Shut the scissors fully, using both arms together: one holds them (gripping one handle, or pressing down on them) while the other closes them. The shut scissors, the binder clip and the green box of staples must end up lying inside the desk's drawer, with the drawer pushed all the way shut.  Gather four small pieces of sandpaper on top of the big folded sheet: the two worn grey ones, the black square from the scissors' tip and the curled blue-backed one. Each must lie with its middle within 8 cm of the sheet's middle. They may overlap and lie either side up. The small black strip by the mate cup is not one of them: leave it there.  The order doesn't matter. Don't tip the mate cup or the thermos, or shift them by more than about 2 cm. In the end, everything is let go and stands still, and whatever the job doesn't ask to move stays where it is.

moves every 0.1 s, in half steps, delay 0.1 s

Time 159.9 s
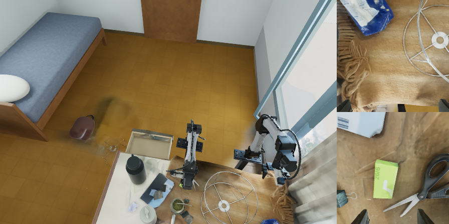C554 R524852360494600505532498595054 L647802346491587452403503522093

R484502491507504517500
R486508492506504515500
R487512490505502513500
R490514485505502513500
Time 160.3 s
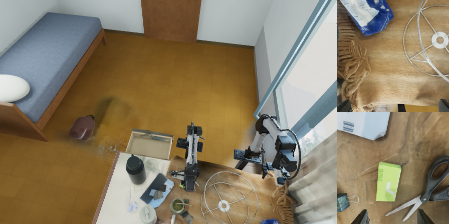C554 R524853359489599508532496595054 L647802346491587452403503522093

R489512487502502512500
R489506487502502510500
R488502492499502509500
R488500492499502509500
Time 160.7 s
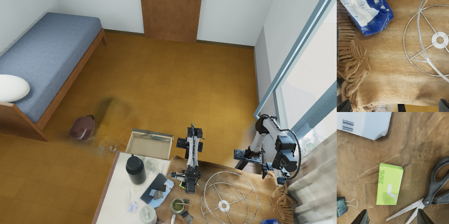C554 R524855358487599510532495595054 L647802346491587452403503522093

R489500494499502509500
R489500494498502507500
R491500493
R493500492
